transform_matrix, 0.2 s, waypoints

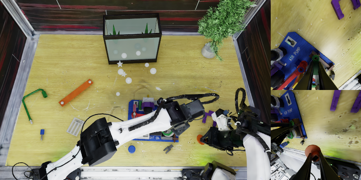R 137 -290 90, 10 41 -91, -20 -89 -42, 20. L 215 -184 57, 16 -21 -96, -79 -61 0, 11. Camera 4 -5 857, 42 -1 -91, 0 -100 1
right matrix: 0.976 -0.196 0.100 0.137 -0.220 -0.886 0.409 -0.290 0.008 -0.421 -0.907 0.090; gripper: 0.020
left matrix: 0.586 -0.793 0.163 0.215 -0.766 -0.609 -0.207 -0.184 0.263 -0.004 -0.965 0.057; gripper: 0.011

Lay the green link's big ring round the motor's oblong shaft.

right matrix: 0.975 -0.197 0.098 0.137 -0.220 -0.885 0.411 -0.290 0.006 -0.422 -0.907 0.090; gripper: 0.015
left matrix: 0.585 -0.795 0.163 0.216 -0.768 -0.607 -0.204 -0.183 0.261 -0.006 -0.965 0.055; gripper: 0.004
